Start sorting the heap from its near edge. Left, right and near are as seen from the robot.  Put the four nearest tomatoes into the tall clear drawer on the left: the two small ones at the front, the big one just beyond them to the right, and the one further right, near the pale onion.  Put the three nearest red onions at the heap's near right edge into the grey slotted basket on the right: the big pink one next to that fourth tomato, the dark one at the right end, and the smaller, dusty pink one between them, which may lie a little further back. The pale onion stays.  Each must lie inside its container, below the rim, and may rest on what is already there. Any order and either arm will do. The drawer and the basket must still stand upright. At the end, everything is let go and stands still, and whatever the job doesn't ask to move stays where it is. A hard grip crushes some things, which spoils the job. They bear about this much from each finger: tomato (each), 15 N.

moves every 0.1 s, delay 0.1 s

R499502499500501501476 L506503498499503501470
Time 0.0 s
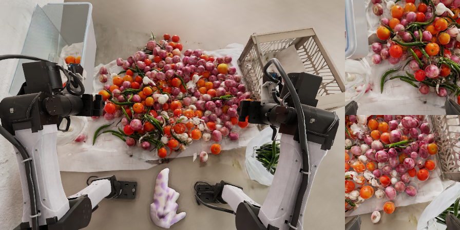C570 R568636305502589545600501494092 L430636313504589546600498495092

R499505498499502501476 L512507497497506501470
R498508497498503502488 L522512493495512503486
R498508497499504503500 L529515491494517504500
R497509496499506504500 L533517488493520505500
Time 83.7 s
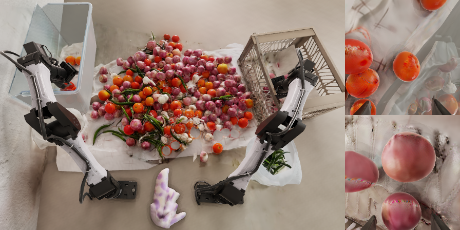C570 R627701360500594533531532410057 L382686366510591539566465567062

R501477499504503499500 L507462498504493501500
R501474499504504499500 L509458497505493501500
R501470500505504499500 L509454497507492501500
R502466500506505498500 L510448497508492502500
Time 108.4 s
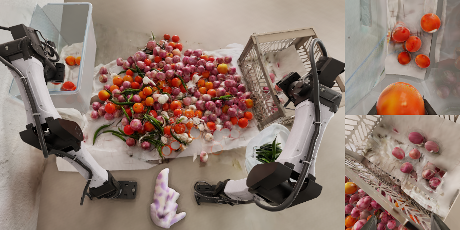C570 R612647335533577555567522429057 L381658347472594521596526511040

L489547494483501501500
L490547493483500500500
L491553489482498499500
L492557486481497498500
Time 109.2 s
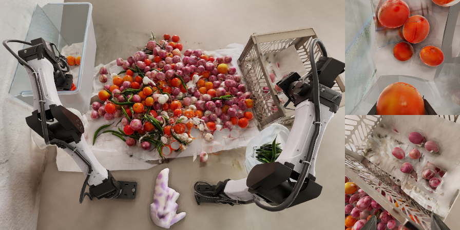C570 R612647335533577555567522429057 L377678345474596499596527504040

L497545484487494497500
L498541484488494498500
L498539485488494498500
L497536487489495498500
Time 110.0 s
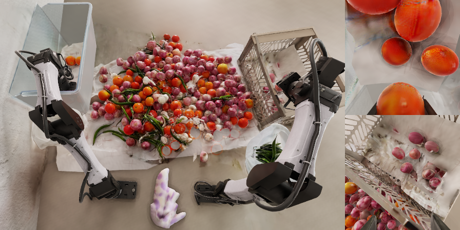C570 R612647335533577555567522429057 L376692341478597486597523507040

L500529486491496498500
L499529486491496499500
L499528487491496499500
L499526489492497499500
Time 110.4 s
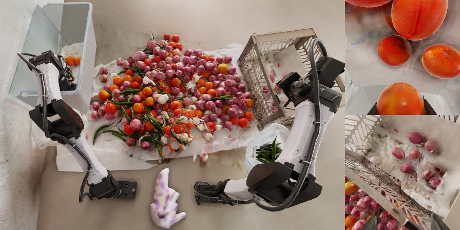C570 R612647335533577555567522429057 L376694340479596483597522508040

L500523490492497499500
L500520490493497500500
L499519491494497500500
L500518491494498500500
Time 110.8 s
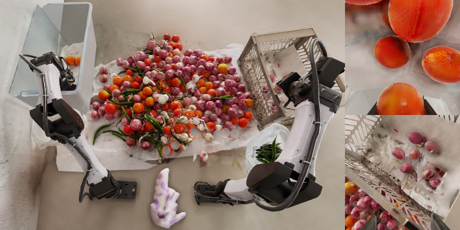C570 R612647335533577555567522429057 L376696339480596482597522509040

L500517491494498500500
L499515493494498500500
L499511495496499500500
L499505498
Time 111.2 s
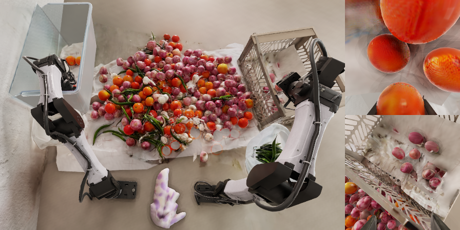C570 R612647335533577555567522429057 L376700337480595477597522509040

hold
L500497499
L501498500
L500498500
L501498500
L501498500
L501498500
L500498500
L500498500
L500497501
L500497501
L500497501
L500497502
L500497501
L500497501
L500497501
L500497501501500500516
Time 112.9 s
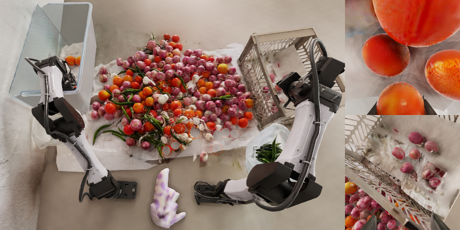C570 R612647335533577555567522429057 L375701337480595475597523509040

L500497501501500500516
L500497501501500500509
L500497501
L500497502
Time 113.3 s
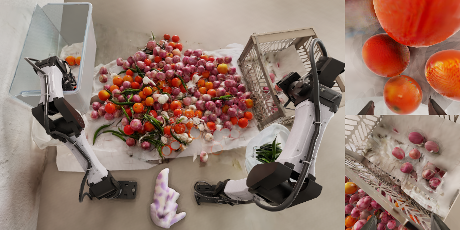C570 R612647335533577555567522429057 L375701337480595475597523509056

L500497502
L500497502
L500497502
L500497502
L500497502
L500497502
L500498501
hold
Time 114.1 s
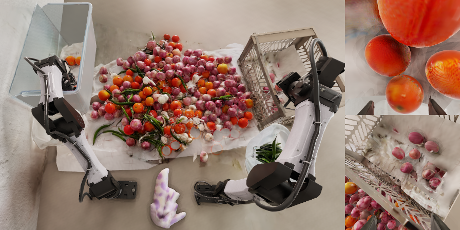C570 R612647335533577555567522429057 L375701337480595476597523509056

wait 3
L500491503502501501500
L501482507505503502500
L501470512508504504500
L502462514510506505500
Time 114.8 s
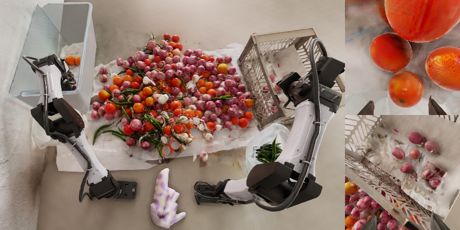C570 R612647335533577555567522429057 L375697338479595479597524510056

L503459516511507505500
L505459516511507505500
L507457518512507505500
L509456518512508506500
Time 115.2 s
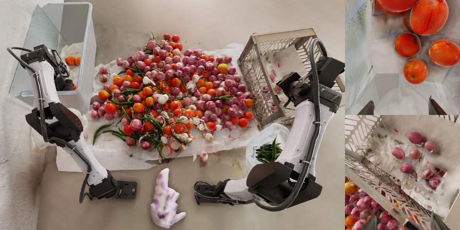C570 R612647335533577555567522429057 L374682341473596492596528510056

L511452516514506505500
L511449514516504504500
L511448510519500502500
L513450506519497500500
